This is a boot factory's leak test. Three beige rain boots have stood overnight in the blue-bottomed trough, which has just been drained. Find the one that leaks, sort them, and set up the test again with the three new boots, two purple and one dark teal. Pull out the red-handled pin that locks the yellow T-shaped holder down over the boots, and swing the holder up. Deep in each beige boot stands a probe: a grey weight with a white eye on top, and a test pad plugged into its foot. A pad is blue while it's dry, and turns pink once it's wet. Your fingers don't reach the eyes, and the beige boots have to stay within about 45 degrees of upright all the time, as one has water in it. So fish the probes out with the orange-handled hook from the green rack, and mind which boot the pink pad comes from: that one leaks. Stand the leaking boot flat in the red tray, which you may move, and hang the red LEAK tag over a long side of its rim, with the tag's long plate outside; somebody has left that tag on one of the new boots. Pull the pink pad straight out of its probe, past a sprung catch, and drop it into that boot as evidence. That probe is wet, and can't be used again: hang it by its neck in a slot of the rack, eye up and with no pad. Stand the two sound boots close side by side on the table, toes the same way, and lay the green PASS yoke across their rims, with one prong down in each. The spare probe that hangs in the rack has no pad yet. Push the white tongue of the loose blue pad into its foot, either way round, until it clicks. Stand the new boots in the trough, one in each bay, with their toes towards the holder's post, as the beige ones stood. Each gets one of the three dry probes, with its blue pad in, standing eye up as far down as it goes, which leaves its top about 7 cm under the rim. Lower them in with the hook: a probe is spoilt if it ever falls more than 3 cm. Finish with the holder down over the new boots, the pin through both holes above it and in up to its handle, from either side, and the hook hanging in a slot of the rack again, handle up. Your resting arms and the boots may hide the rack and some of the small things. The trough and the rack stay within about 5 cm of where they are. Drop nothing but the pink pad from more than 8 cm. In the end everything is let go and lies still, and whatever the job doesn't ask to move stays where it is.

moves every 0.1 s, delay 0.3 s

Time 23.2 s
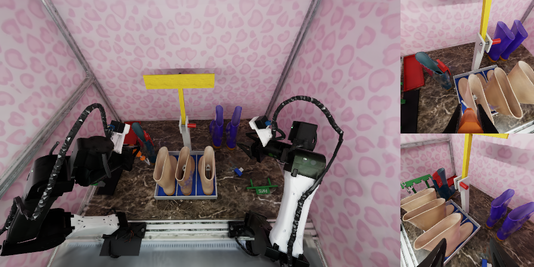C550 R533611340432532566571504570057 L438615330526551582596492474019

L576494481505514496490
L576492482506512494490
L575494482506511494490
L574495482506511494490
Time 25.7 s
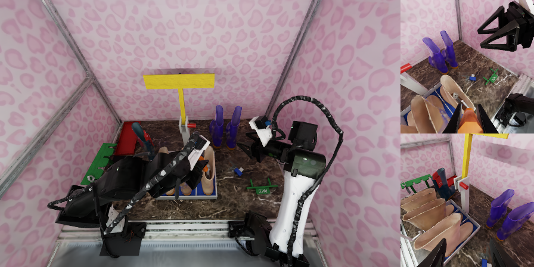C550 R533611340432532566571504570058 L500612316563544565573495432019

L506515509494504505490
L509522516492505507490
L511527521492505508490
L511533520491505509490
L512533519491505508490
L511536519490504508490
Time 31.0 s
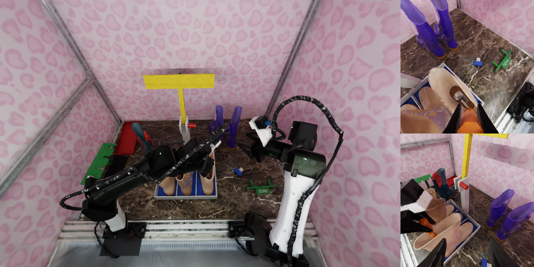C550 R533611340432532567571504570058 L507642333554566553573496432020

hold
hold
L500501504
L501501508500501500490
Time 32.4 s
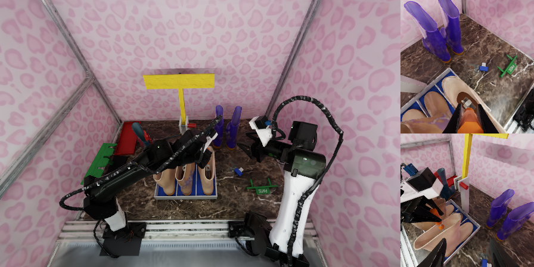C550 R533611340432532567571504570058 L505641341554563555574495433020

L509509501498502502490
L508509500498502502490
L506509499498502502490
L503506499
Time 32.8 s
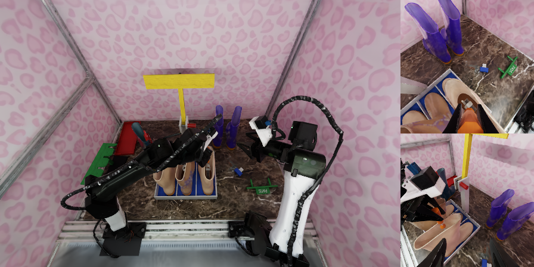C550 R533611340432532567571504570058 L505641342554563556574495433020

L501502499
hold
hold
hold
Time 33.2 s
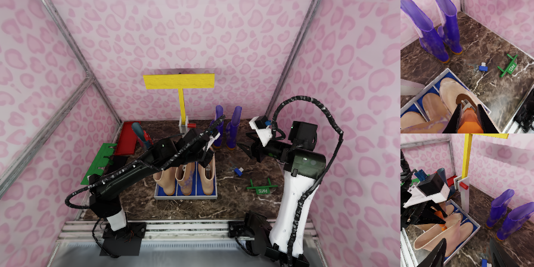C550 R533611340432532567571504570058 L507643342554565554573495432020

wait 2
L496497498499500503490
L492493496498500505490
L494484498499500504490
L495480499499500502490
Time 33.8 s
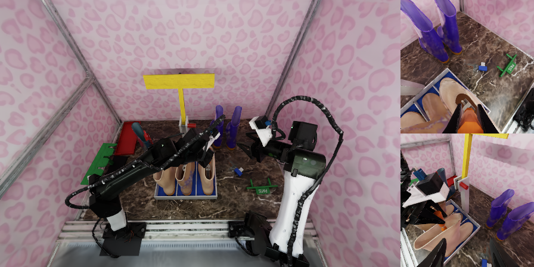C550 R533611340432532567571504570058 L507643342554565553573495432020

L497475500502499498490
L498469499506498494490
L494460493510498490490
L490450488514497486490
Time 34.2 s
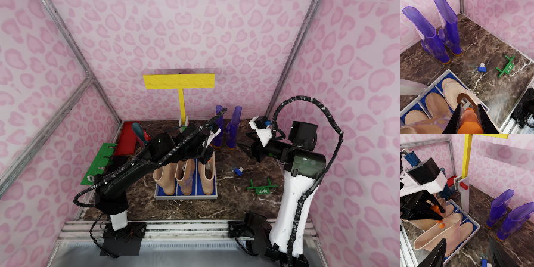C550 R533611340432532567571504570058 L507636342554565553573495432020

L484438481517498483490
L479426479519497480490
L476419483519497478490
L477421487519497478490
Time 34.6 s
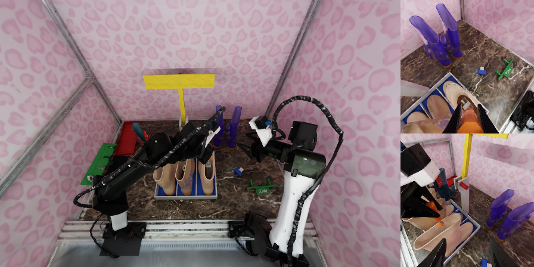C550 R533611340432532567571504570058 L507631340556561556573497431020

L478426489518497479490
L479429488518496480490
L480430487517497480490
L478431486517497480490
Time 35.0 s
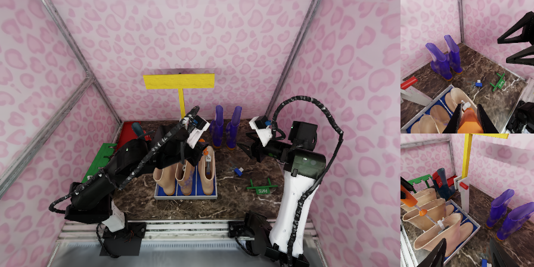C550 R533611340432532567571504570058 L500611333565541564571495430020

L479441488514498482490
L481451489511499485490
L486465493507498488490
L491475496505498491490
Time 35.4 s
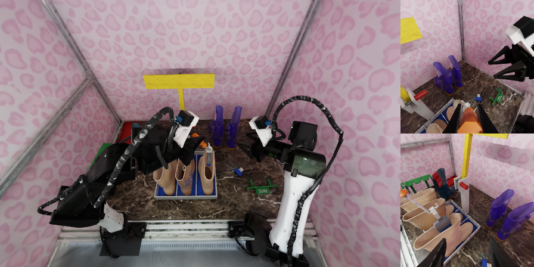C550 R533611340432532567571504570058 L497596329570523568571496429020

L493481498504498493490
L493482499503498493490
L493483499503499493490
L494483498502499493490
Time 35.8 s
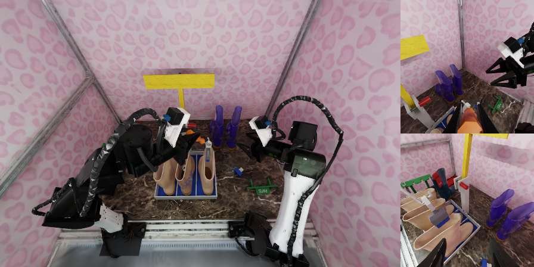C550 R533611340432532567571504570058 L494589327571515569570496429020

L494484498502499493490
L494486498502499494490
L495490499501500496490
L497496500
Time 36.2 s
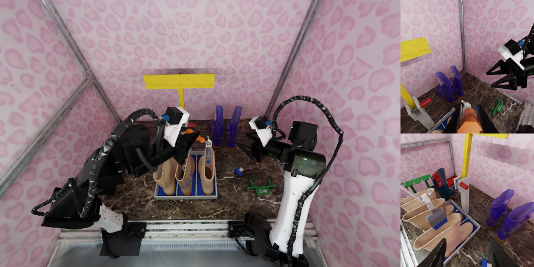C550 R533611340432532567571504570058 L494588327570513570571495429020

hold
L503504501
L503504501
L503504501
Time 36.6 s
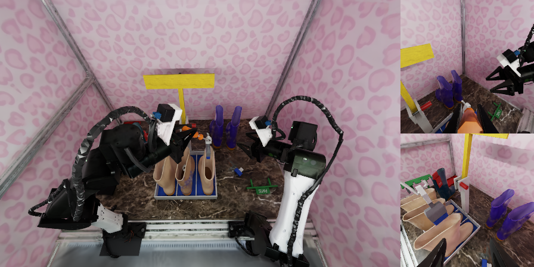C550 R533611340432532567571504570058 L492584326570508571571493430020

L502504501
L502504500
L502504500
L502503500
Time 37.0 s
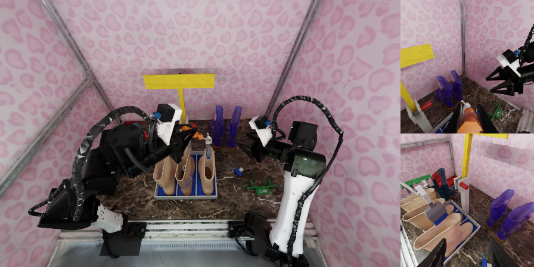C550 R533611340432532567571504570058 L492584326570507571571493430020

L502503500
L502503500
L502503500
L502503500
